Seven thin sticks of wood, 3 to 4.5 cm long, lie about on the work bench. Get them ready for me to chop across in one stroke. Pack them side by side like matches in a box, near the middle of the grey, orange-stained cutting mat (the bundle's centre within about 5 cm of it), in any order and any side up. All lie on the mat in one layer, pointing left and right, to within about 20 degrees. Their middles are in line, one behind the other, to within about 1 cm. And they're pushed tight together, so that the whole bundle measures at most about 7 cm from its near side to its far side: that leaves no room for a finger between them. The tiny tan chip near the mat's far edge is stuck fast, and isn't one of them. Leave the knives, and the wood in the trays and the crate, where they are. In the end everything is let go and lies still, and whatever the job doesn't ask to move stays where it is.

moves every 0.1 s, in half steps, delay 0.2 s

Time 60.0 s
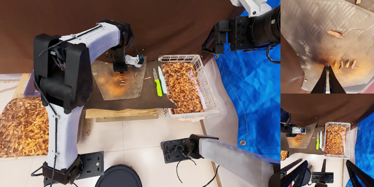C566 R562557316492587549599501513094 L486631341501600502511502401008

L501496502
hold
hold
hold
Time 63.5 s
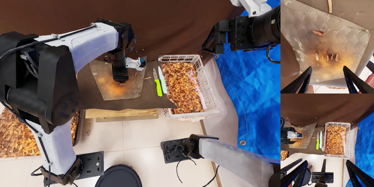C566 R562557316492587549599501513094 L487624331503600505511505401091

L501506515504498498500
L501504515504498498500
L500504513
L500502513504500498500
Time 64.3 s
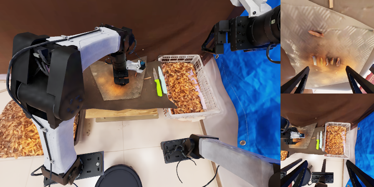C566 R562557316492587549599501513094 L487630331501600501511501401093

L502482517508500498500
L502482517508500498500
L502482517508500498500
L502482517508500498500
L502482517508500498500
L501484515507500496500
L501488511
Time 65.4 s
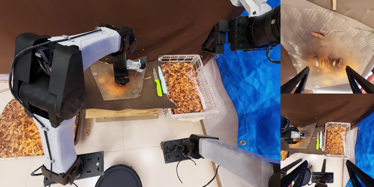C566 R562557316492587549599501513094 L488630332502600503511503401093

L500490500
L500490500
L500492500
L500496500
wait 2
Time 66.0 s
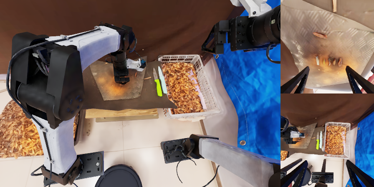C566 R562557316492587549599501513094 L488628333503600505511504401093

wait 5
L496516497495500503500
L496526496493500504500
L496534496491500504500
L495538494489500505500
L495542494489500505500
L496546491487500506500
L496546491487500506500
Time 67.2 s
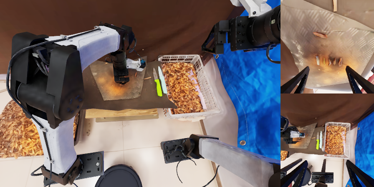C566 R562557316492587549599501513094 L487630333502600504511503401093

L496540491489500505500
L496538493491500504500
L496536493491500504500
L496534493491500504500
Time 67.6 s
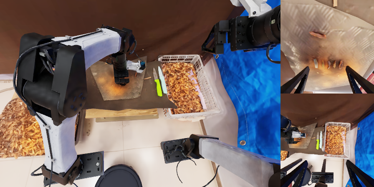C566 R562557316492587549599501513094 L487632332502600502511502401093

L496534493491500504500
L496532493491500504500
L496530493493500504500
L497530495493500504500
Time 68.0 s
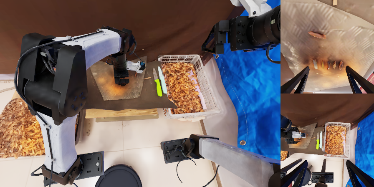C566 R562557316492587549599501513094 L487632332501600501511501401093

L497526495493500504500
L498516496495500503494
L497508499498500501494
L498508496498500501489
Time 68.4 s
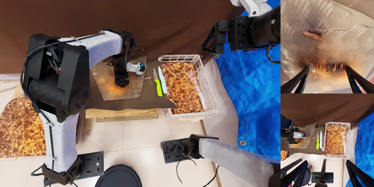C566 R562557316492587549599501513094 L487635332500600499511499401091

L499508494498500501492
L498506492496500502488
L500506491496500502492
L500506491496500502489
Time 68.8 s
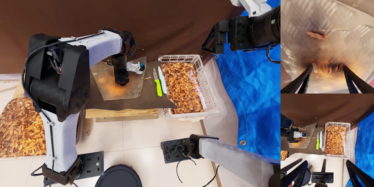C566 R562557316492587549599501513094 L487635333500600500512500401077

L500506491496500502492
L498506492496500502488
L498504492496500500492
L498504492496500500488
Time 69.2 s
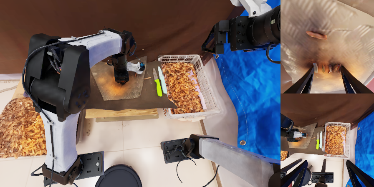C566 R562557316492587549599501513094 L487635333500600500512500401064

L499504489496500500492
L500504491496500502488
L500504491497500499492
L500504491497500499495
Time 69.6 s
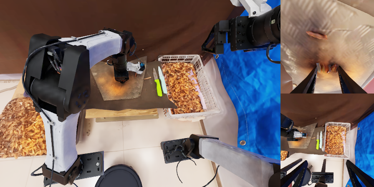C566 R562557316492587549599501513094 L487635333500600500512500401050

L497504490
L500504491
L500504491
L500504491
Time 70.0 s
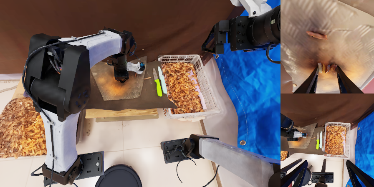C566 R562557316492587549599501513094 L487635333500600500512500401046

L500504491
L500504491
L500504491
L500504491
L500504491
L500504491
L500504491
L500504491
L500502491498500501516
L500500491498500501516
L502468495503500496510
L504438494509500496500
L505410497516500492500
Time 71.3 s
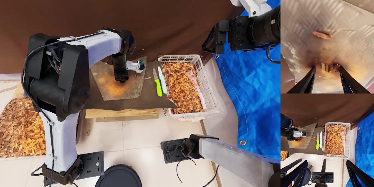C566 R562557316492587549599501513094 L486635334501600502512502401061

L507380505523500488500
R484502508496502500500 L496346509529488486500
R465506515492506502500 L479328502530476485500
R437530530485512501460 L446314478529454481500
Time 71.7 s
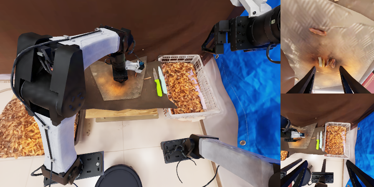C566 R562557316493587548599501513094 L486627333502600505512504401061

R419554539479520502460 L415310460527434478500
R413574546476526501464 L395314447526420476500
R414586552476532501485 L393322444526414476500
R415598554479534502492 L401338440525414474500
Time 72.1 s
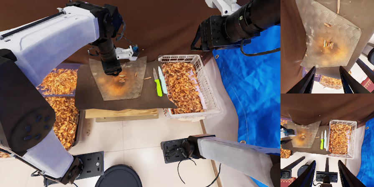C566 R547564321491592539599504514048 L475602327507598516537512408061

R413606555479534502500 L401352436523414475500
R411618554480534501500 L400366434522414473500
R410626556480534501500 L399374432522414473500
R406638554479532499500 L399380432525414474500
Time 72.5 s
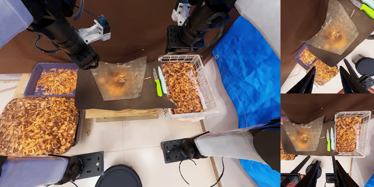C566 R531580328494596526600505502041 L458581319508595529573514433061

R406646554479532499500 L400384434528414475500
R403654556480530501500 L401386436531414478500
R399652557484530504500 L402390438531416478500
R412634551487526506500 L419416446529430483500
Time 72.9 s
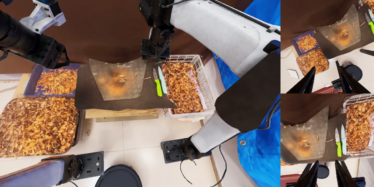C566 R516606335499599511599502490041 L440569308503593537596507473061

R427618541489522505500 L438440457527442487500
R456570524496516504500 L469456473523466493500
R476530514499510503500 L487466487521480496500
R489502505501506502500 L496466497518490500500
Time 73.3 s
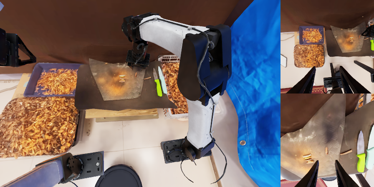C566 R505627342498600504598503480041 L428563301498590543600500505061

R494498501 L498466501517494503500
R495500498 L496464502518494504500
R496500497 L496464500518494504500
R496500497 L496466502516496505500
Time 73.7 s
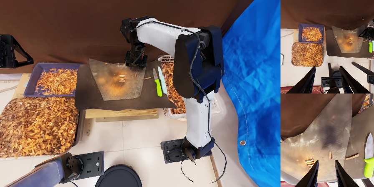C566 R504627343497600505597504478041 L428563300499590543600498507061

R500502496 L496472504513496504500
R502506495 L496482506509498504500
R504508494 L496490509505500502500
R504508494 L496494504
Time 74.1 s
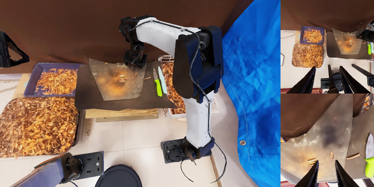C566 R503626343496600506597505477041 L428560300497588548600499509061

R503506496 L497494504
R503504496 L498498501
R501502497
R502502499
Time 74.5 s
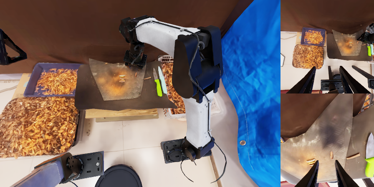C566 R503627343497600505597504477041 L427558301496587550600499510061

L502504499
L502504499
hold
L502504499
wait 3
R510508497499494498500
R517518494496488497500
R516524492496488496500
R513522496496490496500
